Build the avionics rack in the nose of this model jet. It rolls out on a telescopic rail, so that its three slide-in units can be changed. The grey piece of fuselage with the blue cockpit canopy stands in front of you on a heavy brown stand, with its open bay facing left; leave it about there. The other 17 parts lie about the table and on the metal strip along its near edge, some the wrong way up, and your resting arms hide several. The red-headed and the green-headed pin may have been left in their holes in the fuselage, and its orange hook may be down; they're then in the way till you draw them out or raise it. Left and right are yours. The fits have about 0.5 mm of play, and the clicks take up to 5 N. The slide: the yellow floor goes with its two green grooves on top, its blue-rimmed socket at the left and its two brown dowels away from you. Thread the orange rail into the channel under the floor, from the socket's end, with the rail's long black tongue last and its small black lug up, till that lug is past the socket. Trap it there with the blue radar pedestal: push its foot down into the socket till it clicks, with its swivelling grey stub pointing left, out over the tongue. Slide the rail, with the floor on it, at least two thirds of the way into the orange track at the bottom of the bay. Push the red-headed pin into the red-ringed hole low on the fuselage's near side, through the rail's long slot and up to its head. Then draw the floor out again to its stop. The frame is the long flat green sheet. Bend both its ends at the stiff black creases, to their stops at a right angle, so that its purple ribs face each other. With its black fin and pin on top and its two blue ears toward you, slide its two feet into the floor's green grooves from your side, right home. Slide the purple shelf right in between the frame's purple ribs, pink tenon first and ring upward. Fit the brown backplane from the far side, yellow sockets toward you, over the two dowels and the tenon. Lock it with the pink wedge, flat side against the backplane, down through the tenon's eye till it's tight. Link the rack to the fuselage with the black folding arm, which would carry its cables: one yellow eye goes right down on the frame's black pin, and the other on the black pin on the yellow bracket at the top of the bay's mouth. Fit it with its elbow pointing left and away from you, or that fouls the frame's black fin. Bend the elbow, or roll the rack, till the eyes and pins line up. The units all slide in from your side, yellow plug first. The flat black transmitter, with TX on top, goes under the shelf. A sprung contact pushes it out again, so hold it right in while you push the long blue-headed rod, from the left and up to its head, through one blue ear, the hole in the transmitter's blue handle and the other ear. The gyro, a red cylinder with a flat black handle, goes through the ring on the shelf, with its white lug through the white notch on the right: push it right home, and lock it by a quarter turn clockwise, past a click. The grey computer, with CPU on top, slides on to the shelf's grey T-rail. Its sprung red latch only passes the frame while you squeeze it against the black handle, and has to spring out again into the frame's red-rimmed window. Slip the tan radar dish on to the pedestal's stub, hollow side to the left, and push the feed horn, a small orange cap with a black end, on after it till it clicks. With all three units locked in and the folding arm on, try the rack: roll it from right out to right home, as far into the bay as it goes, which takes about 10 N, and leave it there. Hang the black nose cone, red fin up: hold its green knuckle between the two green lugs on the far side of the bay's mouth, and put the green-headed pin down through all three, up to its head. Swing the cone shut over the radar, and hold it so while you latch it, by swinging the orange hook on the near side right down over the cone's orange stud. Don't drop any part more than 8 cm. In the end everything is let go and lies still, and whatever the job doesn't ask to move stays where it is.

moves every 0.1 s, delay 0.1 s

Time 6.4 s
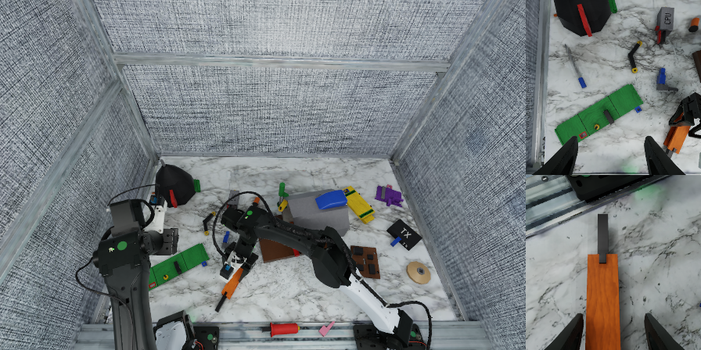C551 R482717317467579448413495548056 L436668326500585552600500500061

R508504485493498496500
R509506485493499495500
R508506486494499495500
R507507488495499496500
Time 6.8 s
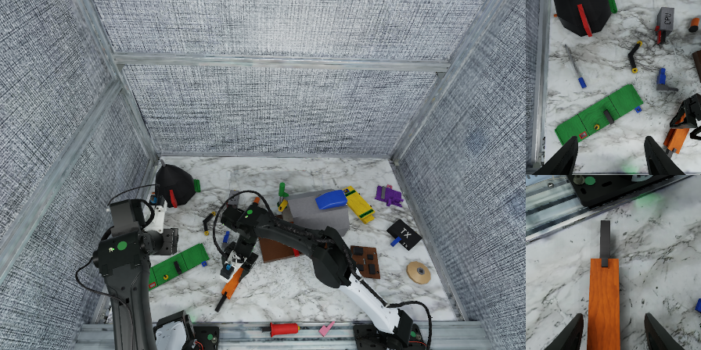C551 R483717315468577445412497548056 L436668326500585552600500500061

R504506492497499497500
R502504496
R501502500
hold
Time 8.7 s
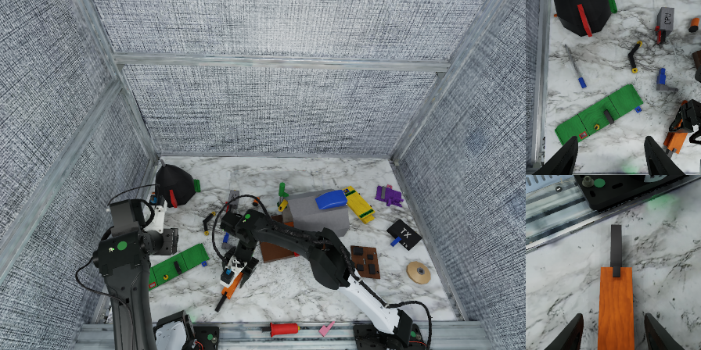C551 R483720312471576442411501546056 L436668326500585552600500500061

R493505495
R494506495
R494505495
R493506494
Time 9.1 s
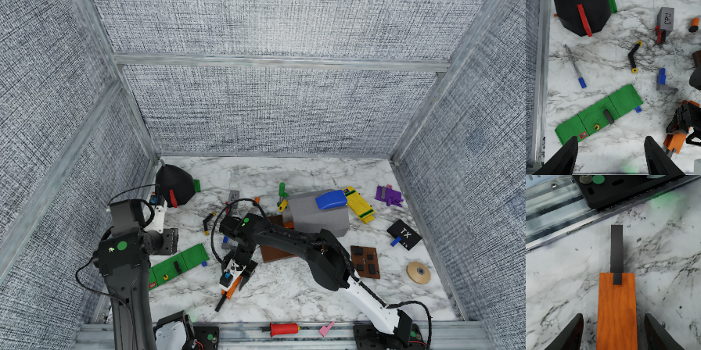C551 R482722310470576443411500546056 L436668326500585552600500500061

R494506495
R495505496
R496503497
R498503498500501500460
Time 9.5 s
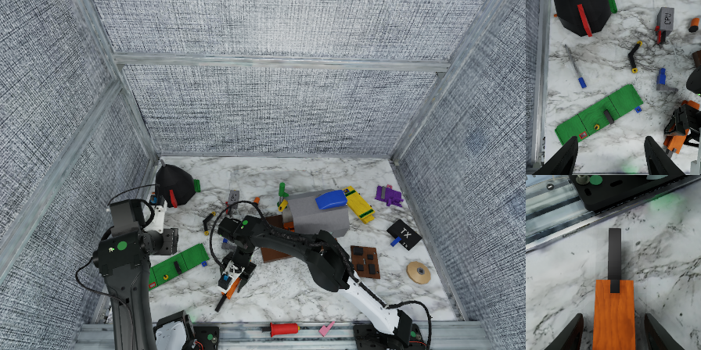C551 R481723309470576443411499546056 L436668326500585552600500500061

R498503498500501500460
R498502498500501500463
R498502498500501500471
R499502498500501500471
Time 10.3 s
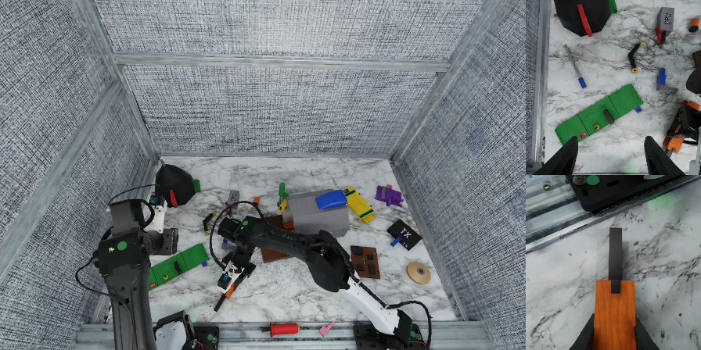C551 R481723309469576443412499548030 L436668326500585552600500500061

R500502498
R500502498
R500502499
R500502499
R500502499
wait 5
R500487500 L504503499495489491495
R500472500500501500490 L507506498490478482495
R499454509500510500490 L510508496486469475493
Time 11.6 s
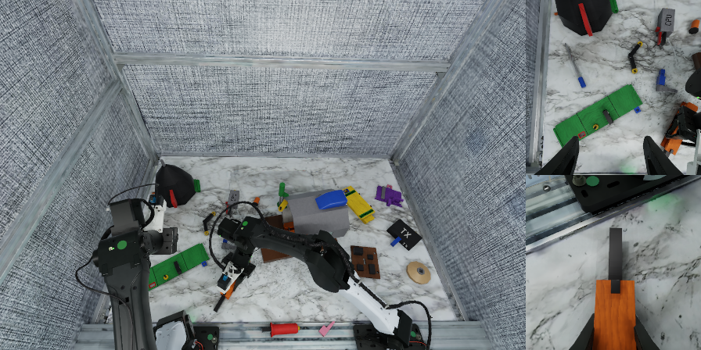C551 R481723308469576443412500547030 L436668327501586551600496505058

R498437522500519502490 L513511493484465471495
R498422535500529503490 L515511490483462469494
R496408542501535506490 L518511489482461468500
R494407552502541507490 L519511489481460469495
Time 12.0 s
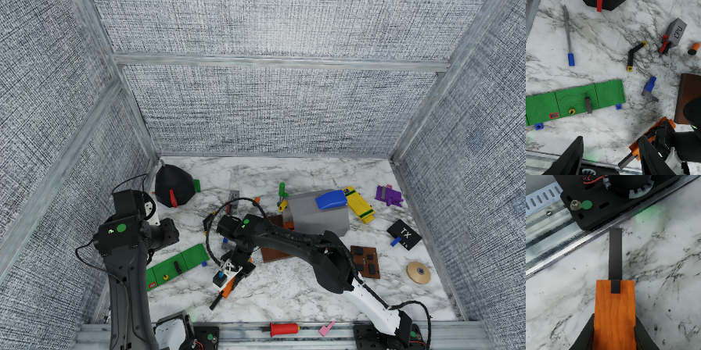C551 R479711310462576447421504562030 L439671327509591540586472543050

R494413556502545506490 L520511489480460469500
R491434559501549502490 L521511490478460470494
R488451561499551500490 L522510490477460470500
R491465549500539501490 L524510491475460472494
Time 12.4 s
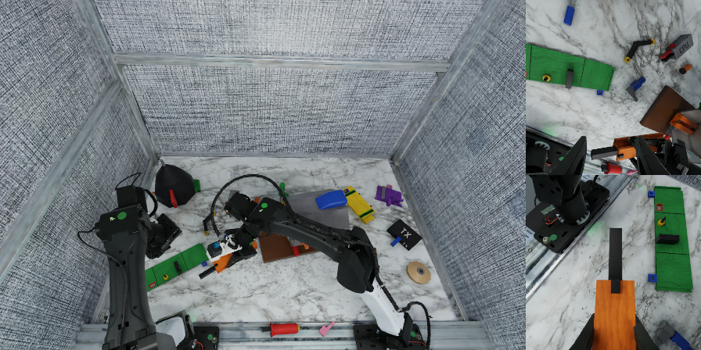C551 R477695320446576463448504585030 L442673327519593531558463573044

R495469538502527503490 L525510490474459472500
R498468529504516505490 L526509490473459473500
R500468524505511506490 L526509489472459473500
R501468521505508507490 L526509489471460473495
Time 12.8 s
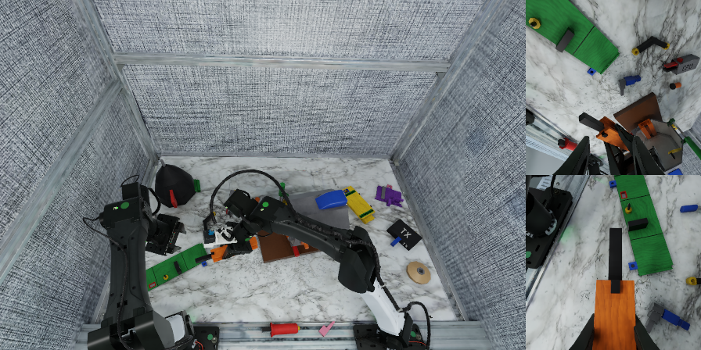C551 R475695326443578474469508595030 L447676328531592523516471594040

R500467521506506507490 L527510489471460472495
R500468518506504507490 L522509488477471478500
R500472511505502506490 L518507486482482485500
R498480505504501505490 L514505487487491490500
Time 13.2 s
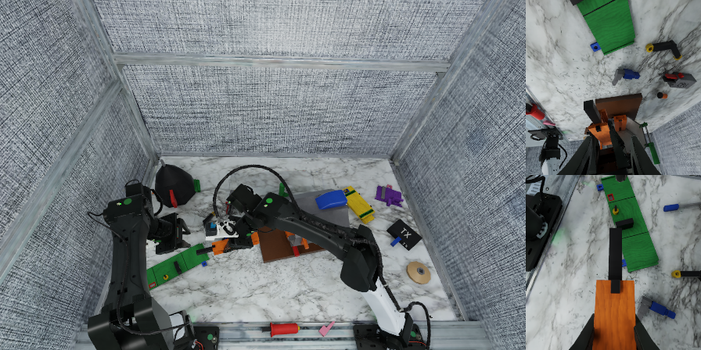C551 R476691331440577480474505596030 L451677330543588520480487597036

R497489500502500503490 L511505487489495493500
R497499499 L510505486491497494500
R498505499 L509505486491498494500
R499506499 L508505487492499495500
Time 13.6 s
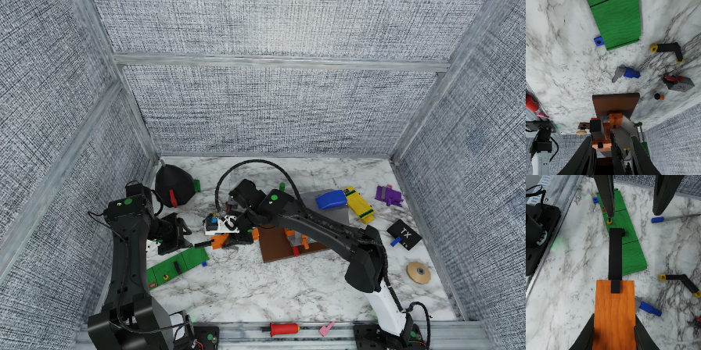C551 R476686332436575482475501597030 L452678329545587519473493596036

R499505499 L506503490494500497500
R499506499 L504502494496500498500
R499506500 L502501496
R500505500 L501501498
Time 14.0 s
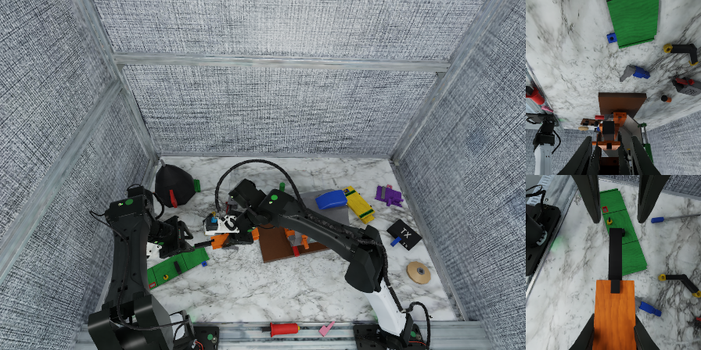C551 R476686332436575482475501597030 L453678327548587515472498596036

R500505500
R500505500
R500505500
R500505500
R500505500
R500505500
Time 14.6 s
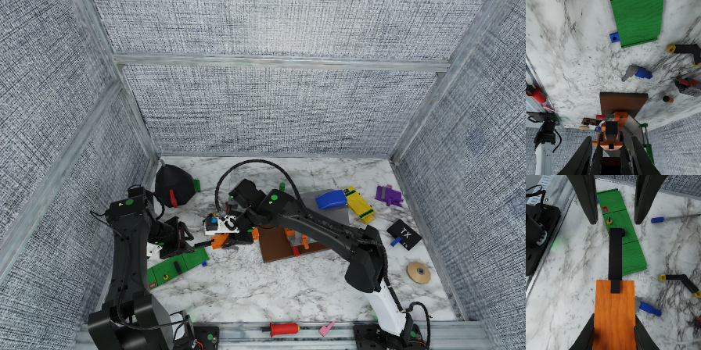C551 R476686332436575482475501597030 L454678326548586514472500596036

R500504500
hold
hold
hold
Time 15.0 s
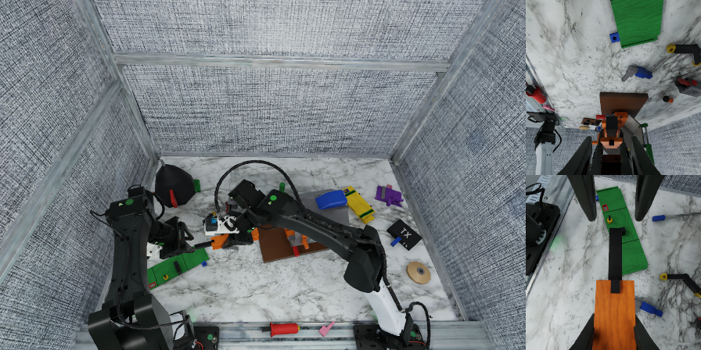C551 R475687332437575482475502597030 L454678326548586514472500596036

hold
L501502501
L502503502
L503505502501501501500
L502505503
L502505504
L502504504
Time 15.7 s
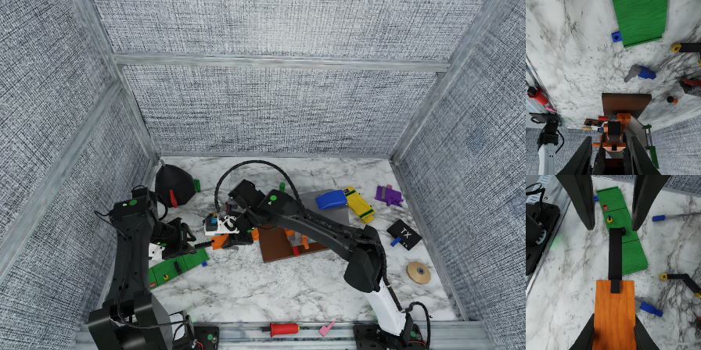C551 R475687332437575482475502597030 L455680326549586513475500597036

L502504504501499501500
L501504504
L501504504
L501505504
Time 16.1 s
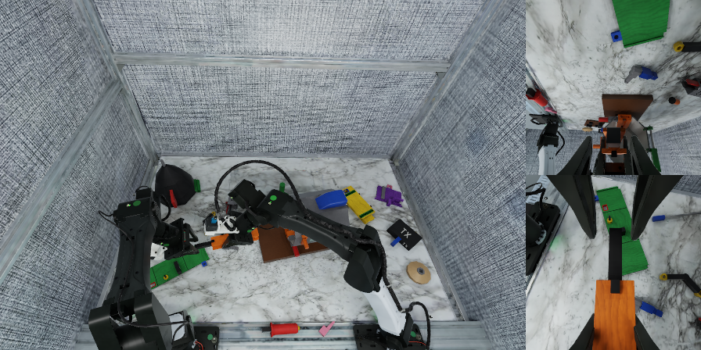C551 R475687332437575482475502597030 L456682327549586512475500597036

L502505503
L501505504
L501504504
L501504504
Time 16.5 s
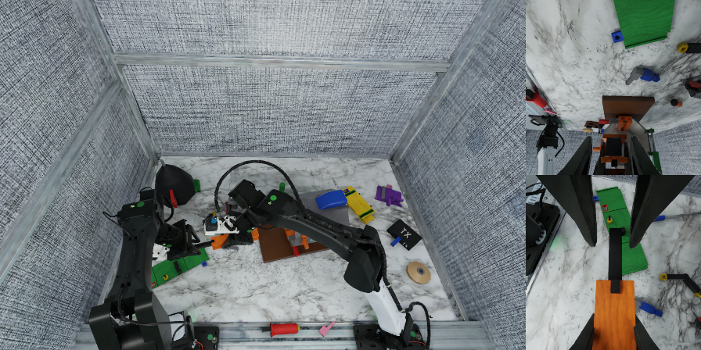C551 R475687332437575482475502597030 L457684327549586512475501597036

L500502503
L499500503
L498498503502499501465
L499498502502499501465
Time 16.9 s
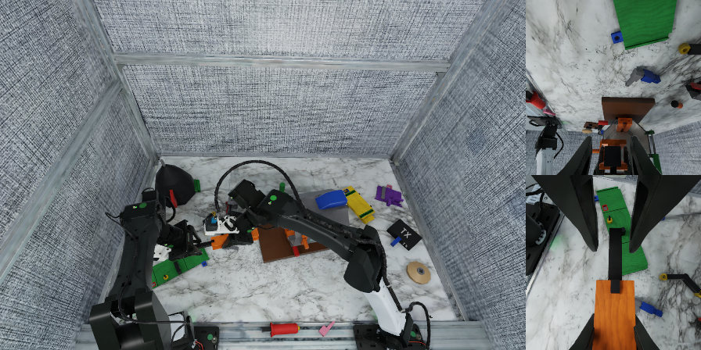C551 R475687332437575482475502597030 L458685327549586512475501597014

L499498502502499501487
L499498501501499501490
L499498501501499501490
L499498501501500501490
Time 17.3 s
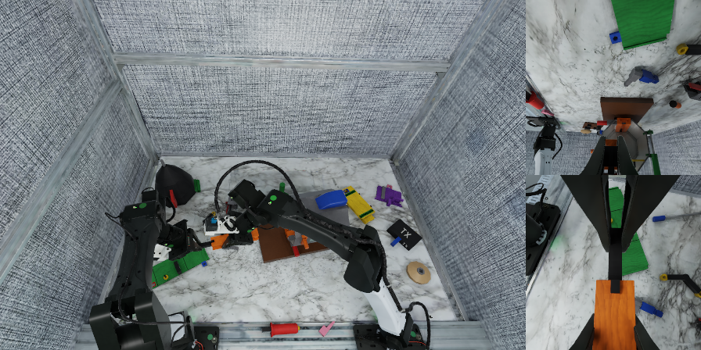C551 R475687332437575482475502597030 L458685328548587512475500597012

L499498501
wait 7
R501501500500500499517
R501501499500500499517
R501501499499500499516
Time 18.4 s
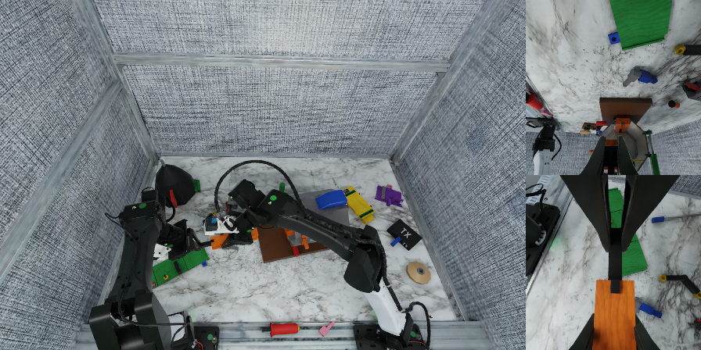C551 R475687332436575482475501597037 L457685328548587513474499597012

hold
hold
hold
hold
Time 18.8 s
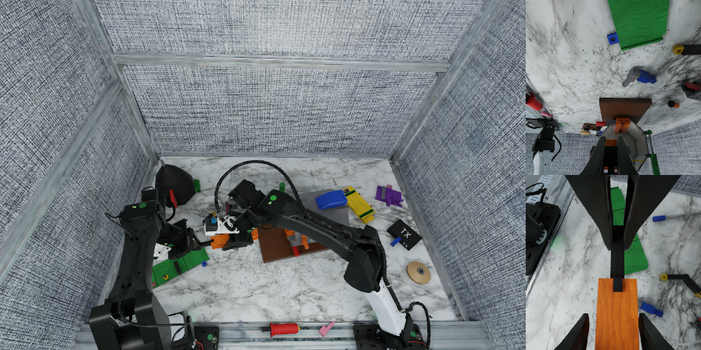C551 R476687332437575482475502597046 L457685328547587513475499597012

R504490501
R508480502
R510469503
R513463504
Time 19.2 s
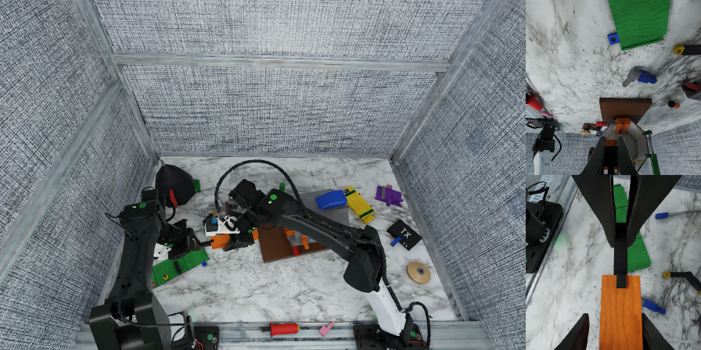C551 R477686331438576481475504597046 L457685328547587513475499597012

R511472504
R509483502
R506490498
R503490498
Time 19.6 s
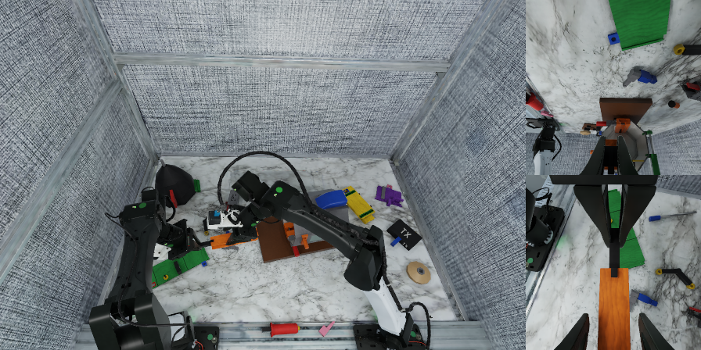C551 R479680332439577482476504597046 L457685328547587513475499597012

R501489499501498503500
R500488500501498503500
R500488500501499503500
R500489500501499503500
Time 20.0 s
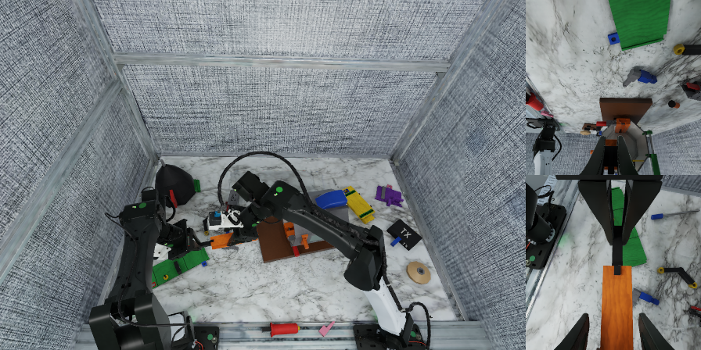C551 R479680332438577481475503597046 L457685328547587513475499597012

R501494500
R501495500
R500495499
R500496499
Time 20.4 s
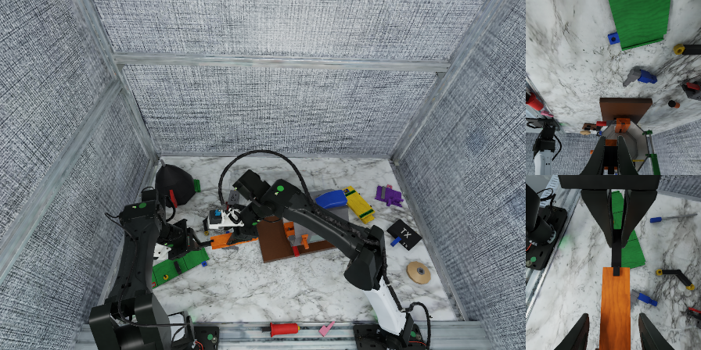C551 R479679332438576481474503597046 L457685328547587513475499597012

R500496499
R500496499
R500497499
hold
hold
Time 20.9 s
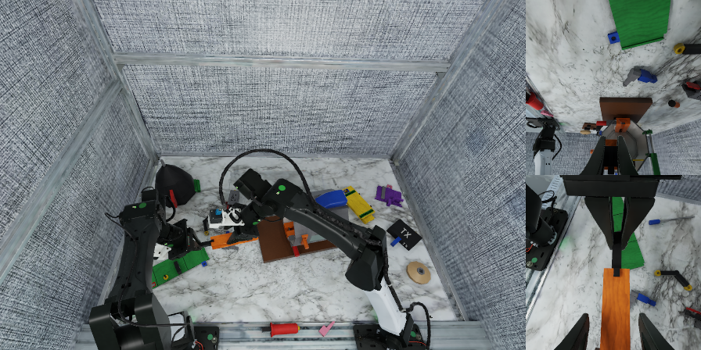C551 R480677332437575481474502597046 L457685328548587513475499597012

R499503500
R499502500
hold
hold
R499502500
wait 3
R524495509501508499500
R549489518503516499500
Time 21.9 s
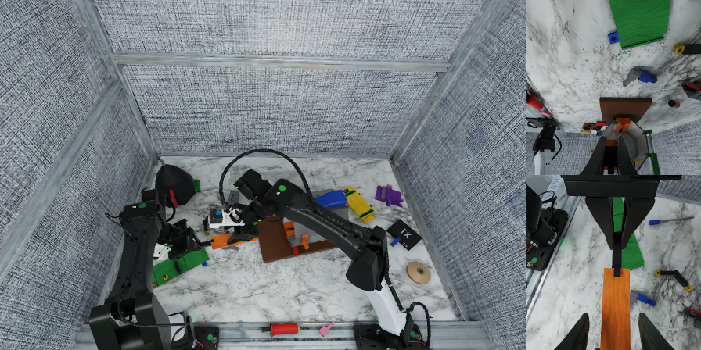C551 R480678332437575481474502597046 L457685328548587513475499597012

R570480526504523498509
R575465537508528501509
R572463539510529502509
R572475535508529499500
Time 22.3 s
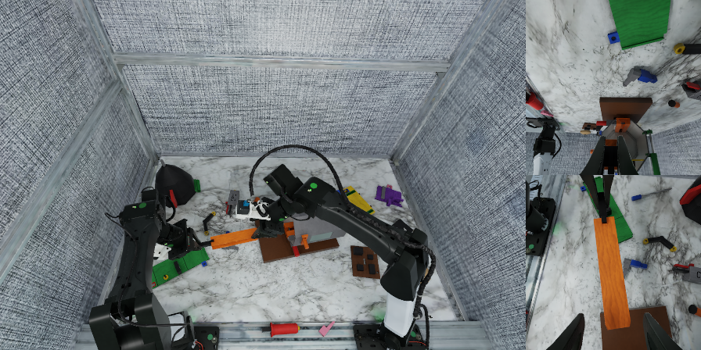C551 R501672338436577496494501600055 L457685328548587513475499597012

R572484534506529497506
R574487534505529496500
R576487534505529495507
R578485532504529495505
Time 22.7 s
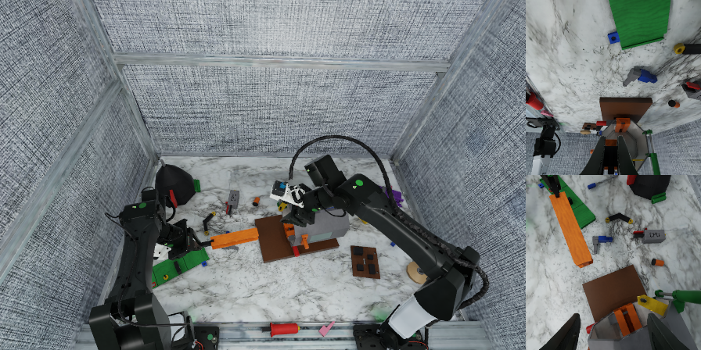C551 R524664348438576519522494597063 L457685328548587513475499597012

R579485529503528495507
R580488526502528495505
R580490525501528495507
R580491524501528495500
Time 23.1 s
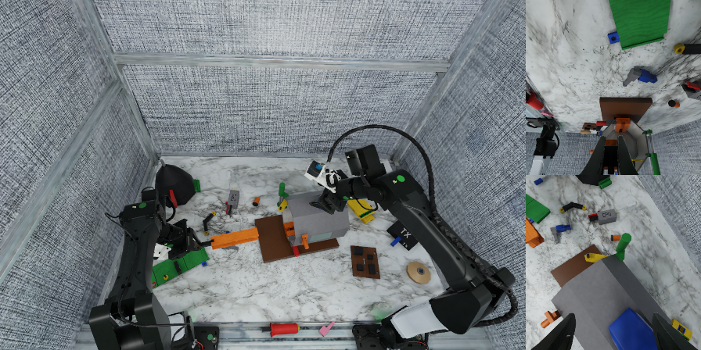C551 R548656358447575540548487587072 L457685328548587513475499597012

R580493524500528495506
R580493525500527495500
R577505526498526495506
R573518528496524495505
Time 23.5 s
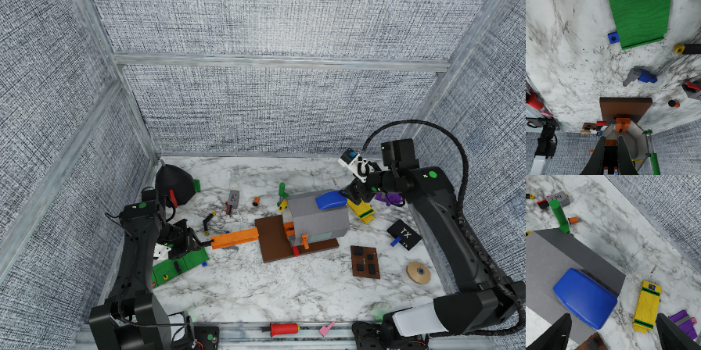C551 R573654367463576554570485570079 L457685328548587513475499597012

R559545527490519495506
R549565527485515495500
R537580525482511496500
R532584523482509496500
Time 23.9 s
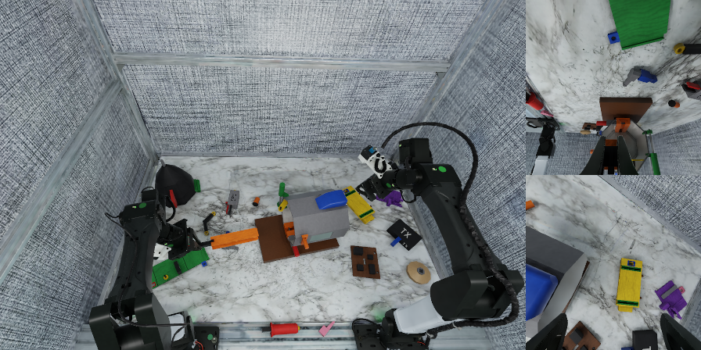C551 R592668375476583550582490556085 L457685328548587513475499597012

R530583522484508496505
R530581521485507496505
R531580521485507496505
R531582519484506495500
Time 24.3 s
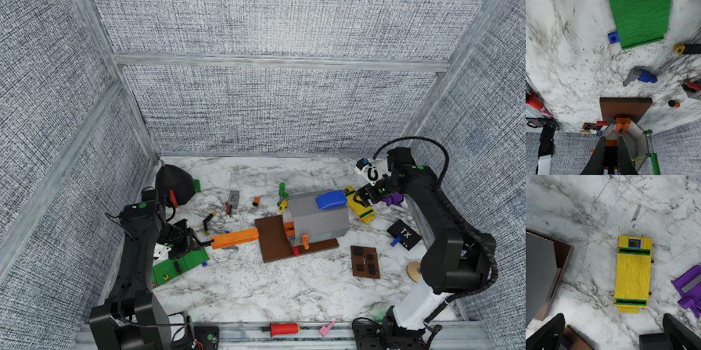C551 R598690380479591537585498552090 L457685328548587513475499597012

R527570515486505495500
R523555513489504495500
R517527511495503496500
R512510508498502496500
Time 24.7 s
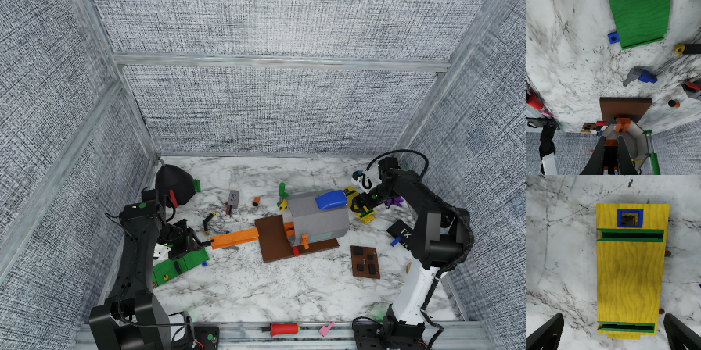C551 R604712383482596523588505548092 L457685328548587513475499597012

R509504504499501497500
R508505501498501497500
R508507499498501497500
R508507499497501497500
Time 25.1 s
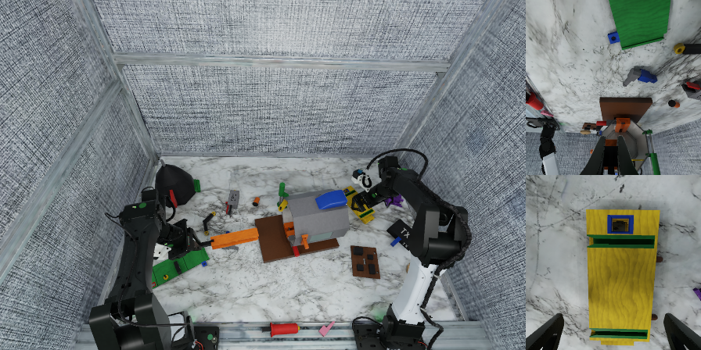C551 R605712385483596524588504547092 L457685328548587513475499597012

R507507499497501497500
R505506498498500498500
R502504496
R500502496
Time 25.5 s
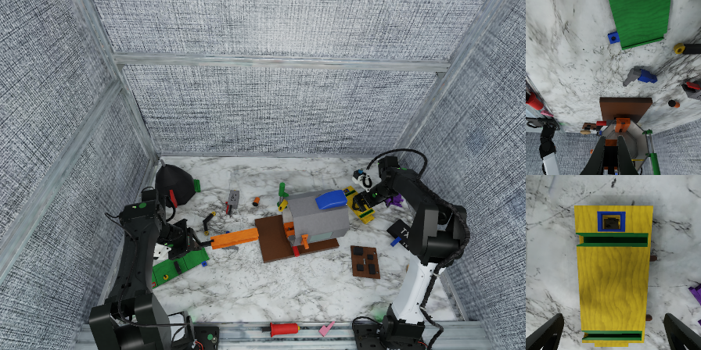C551 R606713386485596524588502547092 L457685328548587513475499597012

R499502496
R499502497
R499502497
R499502497
R499502497
R499502497
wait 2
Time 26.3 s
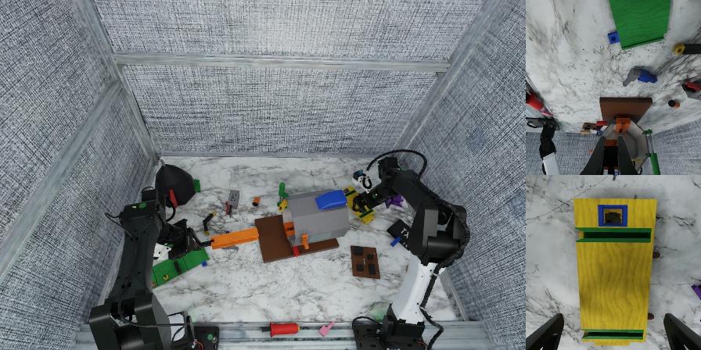C551 R606714385486596522588502547092 L457685328548587513475499597012

hold
R500498501
R500498501
R500498501
R500498501
R500498501
R500498501
R499502502
R499506503
R498509505
R498513505
R497516505
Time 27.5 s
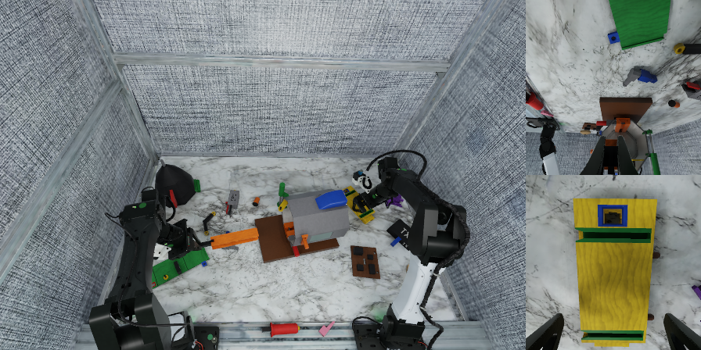C551 R607714386486596523588502547092 L457685328548587513475499597012

R497519504
R496518504
R496517504
R496516505
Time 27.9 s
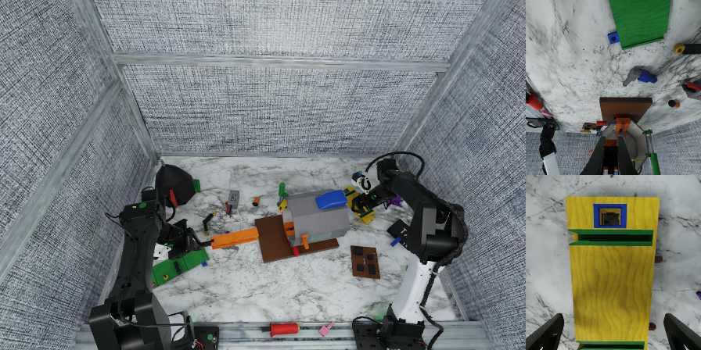C551 R607717386486596523588502547092 L457685328548587513475499597012

R496516504
R496514503
R496511502
R497509502500501500460
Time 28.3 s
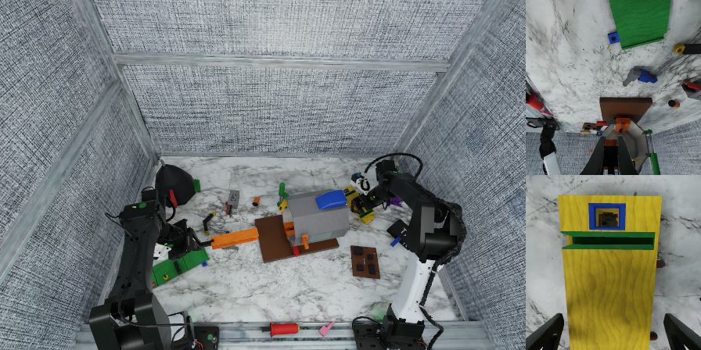C551 R607719387486596523588502547092 L457685328548587513475499597012

R497509502500501500460
R497509501500501500460
R498509501499501500460
R498508501500501500460
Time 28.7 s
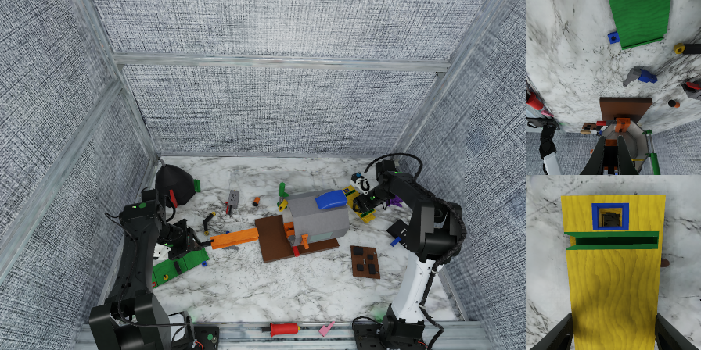C551 R607719387486596523588502547072 L457685328548587513475499597012

R498508501500501500460
R498508501
R498508501
R498508501
R498508501
R498508501
R498508501
R498508501
R498508501
R498494501 L490506501501504503490
R498479500 L480512503503508506490
R498455493502505501490 L471518504504512509490
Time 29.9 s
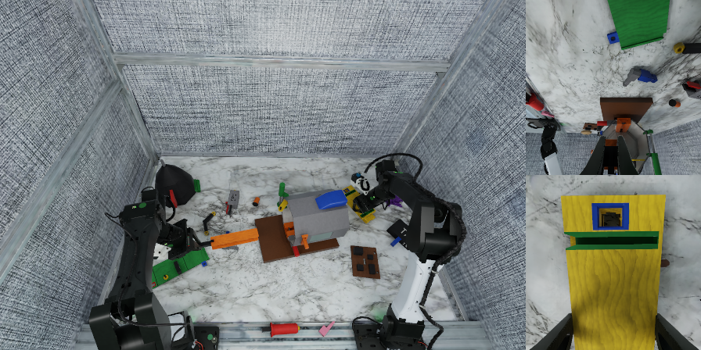C551 R607719387486596523588502547072 L456685328548587513477498597012

R497432487505509501490 L465520505504515512490
R497409483511512501490 L465522506505517513490
R497395482515514501490 L465523506505519513490
R496397478514515501490 L470526508505521511490
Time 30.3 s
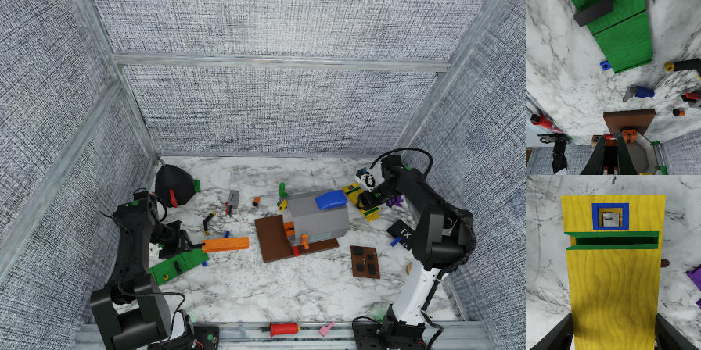C551 R606700381487595529592501540072 L447692329542590509490494599012

R496406475512516502490 L475530508504522509490
R491415469509513502490 L487533508501522505490
R485418463508510502490 L497535507498521501490
R473428451506503503490 L507534506496520497490
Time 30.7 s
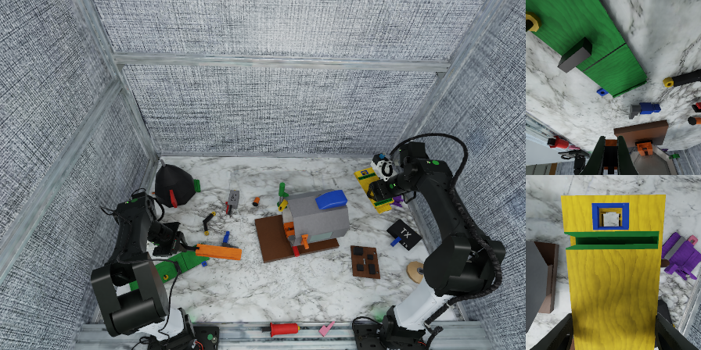C551 R605677374489592538596499529072 L443699332540591504508493599012

R464438443505497503490 L514533505494519495490
R456458435501489504490 L519530505494518493490
R450473432499483504490 L521528506494516492490
R447487431496479504490 L514517506497511494490
